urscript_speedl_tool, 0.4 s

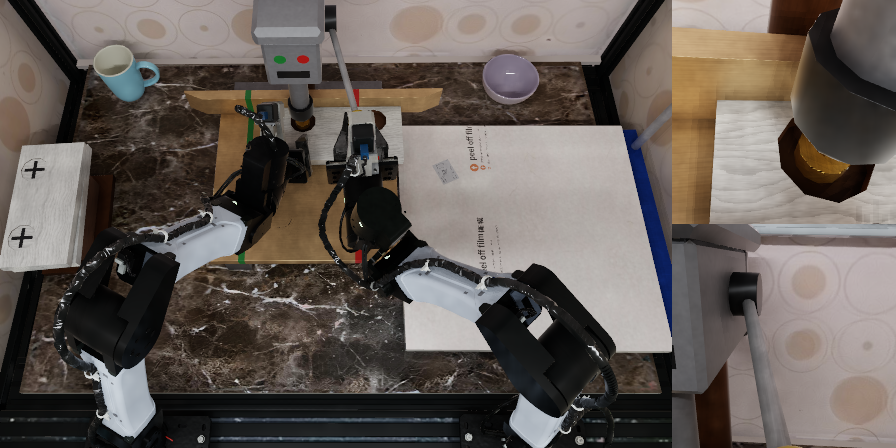R 24 665 447, -6 -13 99, 100 -3 5, 32. L -98 821 508, 17 44 88, 98 -17 -11, 60. Camera 942, -1 92 39, 100 1 0

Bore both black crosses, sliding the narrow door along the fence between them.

speedl(in_tool([-0.001, 0.001, 0.000, -0.01, 0.11, 0.05]), a=5) # right
rq_move(255) # right
speedl(in_tool([0.000, 0.002, 0.006, -0.01, 0.04, -0.02]), a=5) # left
rq_move(91) # left
